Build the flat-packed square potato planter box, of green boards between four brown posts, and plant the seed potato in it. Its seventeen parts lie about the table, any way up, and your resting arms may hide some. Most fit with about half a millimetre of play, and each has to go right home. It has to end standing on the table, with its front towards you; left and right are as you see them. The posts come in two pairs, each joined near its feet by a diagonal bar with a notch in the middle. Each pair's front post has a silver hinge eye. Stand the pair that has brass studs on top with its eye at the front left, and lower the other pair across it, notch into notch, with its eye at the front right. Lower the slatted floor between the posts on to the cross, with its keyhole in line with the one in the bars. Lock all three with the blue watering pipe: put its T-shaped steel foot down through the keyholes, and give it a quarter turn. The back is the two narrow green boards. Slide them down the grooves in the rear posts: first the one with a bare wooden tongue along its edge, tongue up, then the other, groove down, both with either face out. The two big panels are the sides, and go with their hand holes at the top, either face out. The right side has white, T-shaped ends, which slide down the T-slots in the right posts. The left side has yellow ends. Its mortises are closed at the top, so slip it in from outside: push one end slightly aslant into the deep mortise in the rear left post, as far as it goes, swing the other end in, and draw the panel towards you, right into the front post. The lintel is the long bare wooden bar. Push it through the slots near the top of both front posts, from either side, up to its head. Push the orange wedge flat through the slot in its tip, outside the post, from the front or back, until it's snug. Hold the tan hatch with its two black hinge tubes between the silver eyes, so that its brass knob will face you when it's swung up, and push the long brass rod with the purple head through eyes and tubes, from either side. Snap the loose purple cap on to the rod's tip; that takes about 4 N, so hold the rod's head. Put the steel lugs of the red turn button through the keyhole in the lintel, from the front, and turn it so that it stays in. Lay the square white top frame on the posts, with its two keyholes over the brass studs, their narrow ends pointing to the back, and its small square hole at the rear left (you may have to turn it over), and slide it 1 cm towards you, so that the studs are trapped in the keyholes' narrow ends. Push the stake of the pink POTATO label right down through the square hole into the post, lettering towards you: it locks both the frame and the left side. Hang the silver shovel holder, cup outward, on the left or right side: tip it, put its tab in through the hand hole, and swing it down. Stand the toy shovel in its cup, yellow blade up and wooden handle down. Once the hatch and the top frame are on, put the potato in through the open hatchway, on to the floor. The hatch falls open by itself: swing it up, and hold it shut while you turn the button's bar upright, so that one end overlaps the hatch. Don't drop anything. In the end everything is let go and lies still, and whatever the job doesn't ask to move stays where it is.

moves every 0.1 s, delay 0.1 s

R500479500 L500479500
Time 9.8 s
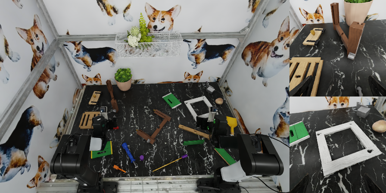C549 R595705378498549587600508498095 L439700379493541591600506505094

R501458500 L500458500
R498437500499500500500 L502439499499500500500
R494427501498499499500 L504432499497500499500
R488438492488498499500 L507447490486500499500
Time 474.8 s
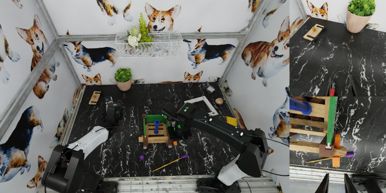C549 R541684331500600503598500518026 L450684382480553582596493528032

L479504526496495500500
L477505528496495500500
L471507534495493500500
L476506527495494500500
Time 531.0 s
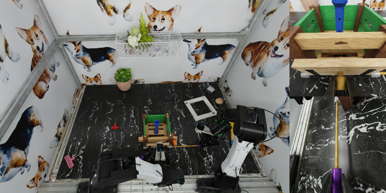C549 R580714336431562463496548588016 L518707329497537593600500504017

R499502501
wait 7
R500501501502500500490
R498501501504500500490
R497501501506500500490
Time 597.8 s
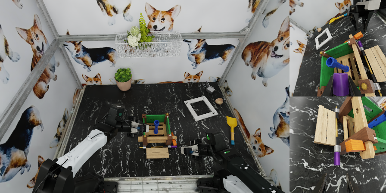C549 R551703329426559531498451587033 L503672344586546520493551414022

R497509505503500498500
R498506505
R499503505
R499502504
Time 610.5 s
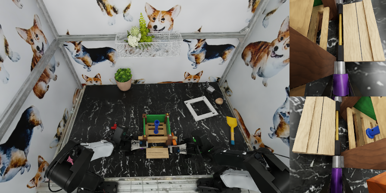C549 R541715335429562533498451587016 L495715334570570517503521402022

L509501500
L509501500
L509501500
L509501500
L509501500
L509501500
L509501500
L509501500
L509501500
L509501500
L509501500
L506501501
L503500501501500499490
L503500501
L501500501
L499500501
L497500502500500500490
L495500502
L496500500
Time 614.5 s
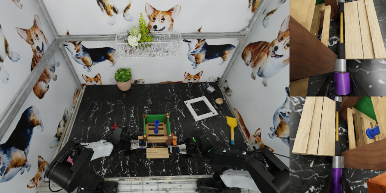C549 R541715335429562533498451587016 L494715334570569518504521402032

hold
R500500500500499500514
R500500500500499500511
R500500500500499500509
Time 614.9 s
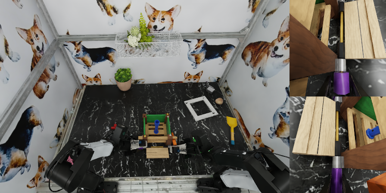C549 R540715335428562532497451587021 L494715334570570518504521402032

R504500505501503499500
R504500505501504499500
R504500505501504499500
R504500505501503499500
R504500505501503499500
R503500505501503499500
R503500504
R502500503
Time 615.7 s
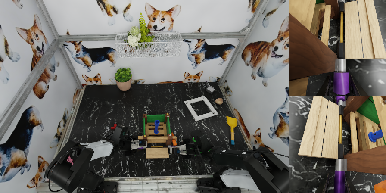C549 R540715334427562531495451587026 L494715334570569518504521402032

R502499502
R501499502
hold
hold
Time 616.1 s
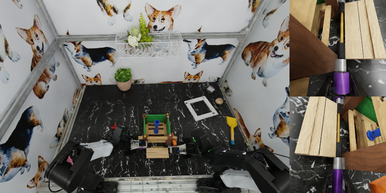C549 R541715335428562532496450587026 L494715334570569518505521402032

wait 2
R503498498 L497498499
R506496497 L494495499
R514489493 L488489496
R520486487 L481485493
R526483485497500499500 L474479490
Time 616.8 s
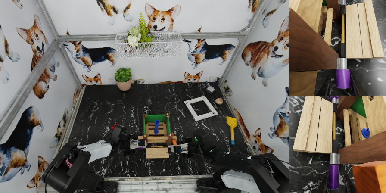C549 R543712335429561535500449586026 L492713334570569520505523403032

R529483485496501499500 L472475487497502501500
R525492490490507500504 L481483487496504500500
R518498496486511503500 L492490488496505500500
R513501503484515505506 L499499489495505500500
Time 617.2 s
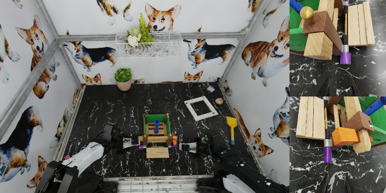C549 R553706335432560543509449585028 L484706334569569523507525403032

R512500509485519506500 L501500492496504499500
R513496516486522507500 L502497496497503498500
R514494519487523506500 L503496498498502498500
R516494522488525506500 L502496500
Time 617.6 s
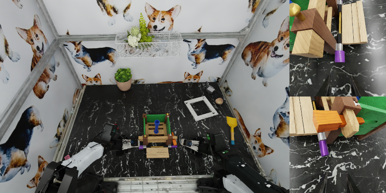C549 R557707337437563546527462589032 L484706331569570519505522403032

R516494523489525506500 L501498501
R516495523489525506506
R516493524489526506506
R517491526491526506505
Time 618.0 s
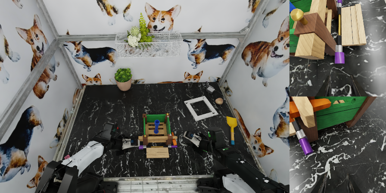C549 R562708342446567551550476583036 L484706331570570517504521402032

R517491526491526506500
R518491526491527506500
R517492526491526506500
R518493525491526506500
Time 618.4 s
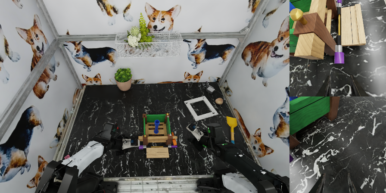C549 R567708347457571555571489570039 L484706331570570517504520402032

R518494524490527506500
R518494523490527506505
R518494523490527505505
R519495522489527505500
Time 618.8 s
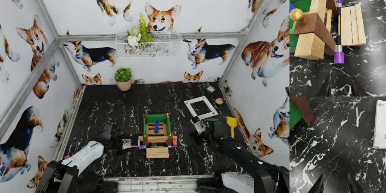C549 R572707354468575558587499550042 L484706331570570517504520402032

R520497521489527505500
R520497520489527505500
R520498519489526505500
R519498519488526505505
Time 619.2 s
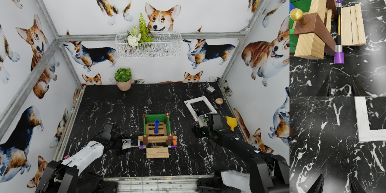C549 R577707360479580556597508525043 L484706331570570517504520402032

R519498519488526505505
R519499518488526505500
R519499516488526504500
R520500515488527504500
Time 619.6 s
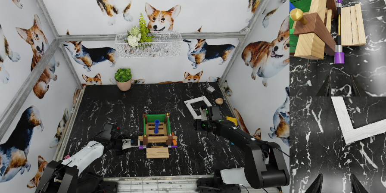C549 R582706366488585551599515499047 L484706331570570517504520402032

R519500515487527504500
R520501515487527504500
R520501514487526504500
R519502512487526504500
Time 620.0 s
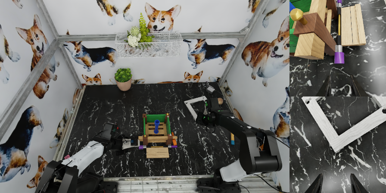C549 R587706373496590543594518471047 L484706331570570517504521402032

R519502511486526504500
R519502511486526504500
R519503510485526504500
R519503509485526504500
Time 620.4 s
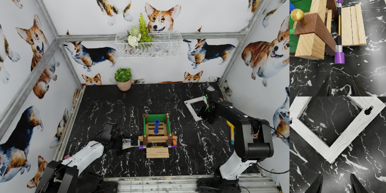C549 R592705379500594534583519447047 L484706331570569517504521402032

R518503507485526504500
R518504506484526504500
R517504505484526504500
R512504500487518503500
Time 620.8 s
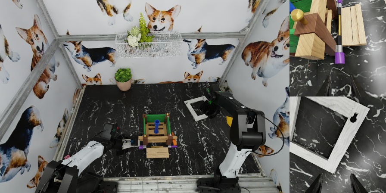C549 R597705385502597523565516426047 L484706331570569518504521402032

R511505497487517503500
R509504496487515503500
R510504501488515503500
R506504498490511502500
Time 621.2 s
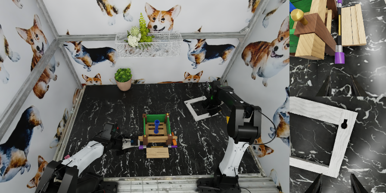C549 R601705389502599515550511414047 L484706331570569518504521402032

R504504494490509502500
R503504494490509502500
R505504498490509502500
R506505499490510502500
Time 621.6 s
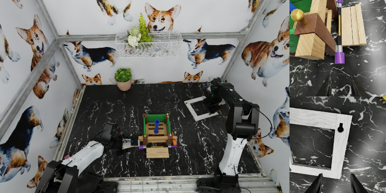C549 R603704390502600509540508409047 L484705331570569518504521402032

R506505498490510503500
R503505495491507502500
R501505492493504502500
R499505491493501501500
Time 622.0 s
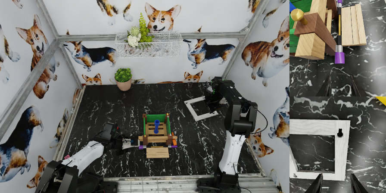C549 R605705393501600506531505405047 L484706331570570518504521402032

R499505492494500501500
R499504493495500500500
R500504494495499500500
R500504495496499500500
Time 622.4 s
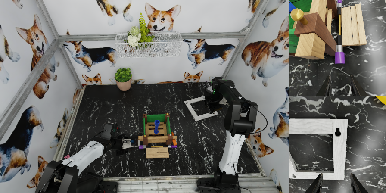C549 R604705392500600504530504405047 L484706331570570518504521402032

R500503497497499500500
R500502498
hold
hold
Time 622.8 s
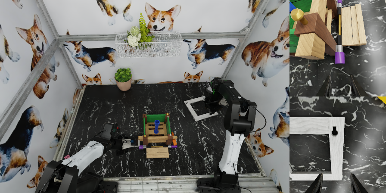C549 R604706391500600500530500405047 L484706331570570518504521402032

hold
R500510501
R500519501
R500521500
R500525499
R500523501
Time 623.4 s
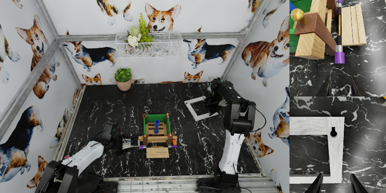C549 R604709390500600500530500405047 L484706331570570518504521402032

R500521502
R500519502
R500517501
R500515500
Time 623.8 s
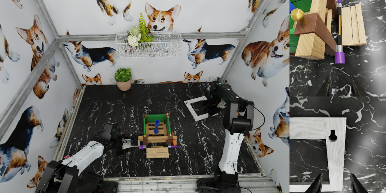C549 R604714390500600500530500405047 L484706331570570518504521402032

R499515499
R499516499
R499516499
R500513499
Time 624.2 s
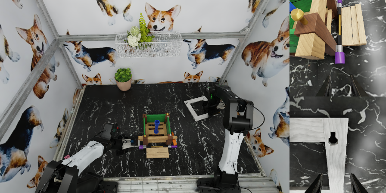C549 R604717391500600500530500405047 L484706331570570518504521402032

R500509499
R499507498
R499506498
R499506498
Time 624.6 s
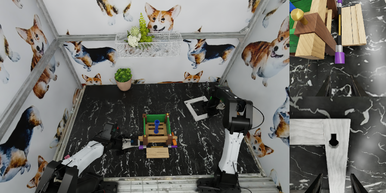C549 R604718391500600500530500405047 L484706331570570518504521402032

R499506497
R500505498
R500503499
hold
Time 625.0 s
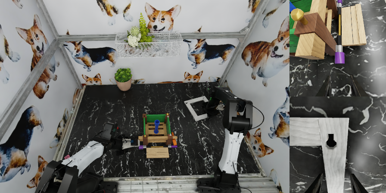C549 R604719390500600500530500405047 L484706331570570518504521402032

hold
hold
hold
R500500499500500500460
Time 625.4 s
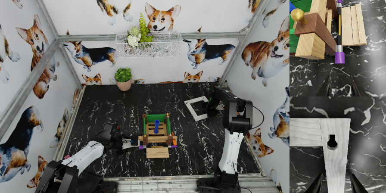C549 R604719390500600500531500405047 L484706331570570518504521402032

R500500499500500500460
R500500499500500500472
R500500499500500500472
R500500499500500500472
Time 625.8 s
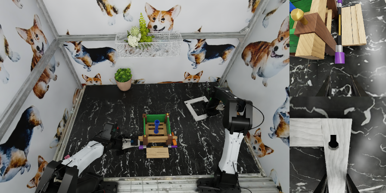C549 R604719390500600500531500405030 L484706331570570518504521402032

R500494499
R500488499
R500476499
R500465500
R500466500
R500470503
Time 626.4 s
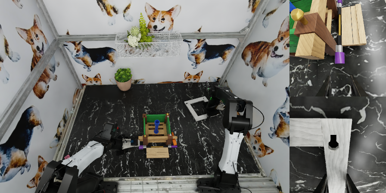C549 R604717390500600498531498405030 L484706331570570518504521402032

R500475504503500499490
R500477505504500499490
R500477508505500499490
R501478508506500500490
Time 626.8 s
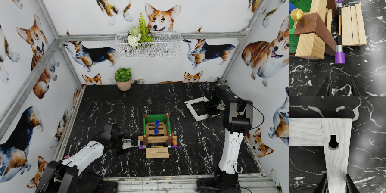C549 R604716388500600496531496405030 L484706331570570518504521402032

R501479508506500500490
R500483506504500500490
R499490504
R499499501
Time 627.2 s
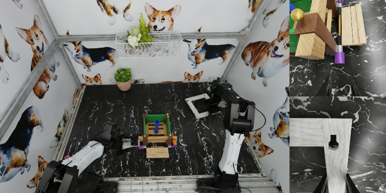C549 R605710391501600501531500405030 L484706331570570518504521402032

R499504498
R499504498
R499504498
R499504498
R499504499
R499504499
R499504498
R499504498
R499504498
R500503499
hold
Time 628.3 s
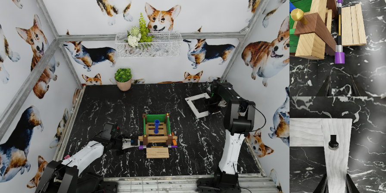C549 R605710390500600500531500405030 L484706331570570518504521402032

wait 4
R492485498502493497490 L493479498501500500505
R483468497504486493490 L485459497501500500505
R477455495506480490490 L491439499504499500506
R474442495509477488490 L502433497504500500500
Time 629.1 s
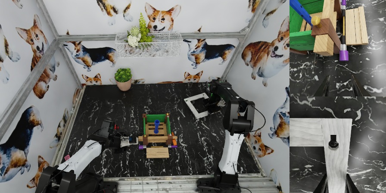C549 R602708390502600501537500407030 L481698334569569522507525403038

R478440494510477487490 L521444497502501500500
R483444493509477487490 L532455502501499501500
R488455493507480487490 L536469507500496501505
R489462495506482488490 L534477513501493501505
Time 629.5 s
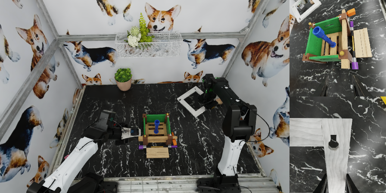C549 R593693388510599510559503419030 L489677336571565527504535406041

R490464497507484489490 L532481519503491501500
R495469499507489492490 L523486517503492500500
R495467501508489492490 L525483520506492499500
R494465501509489492490 L529482520507493498500
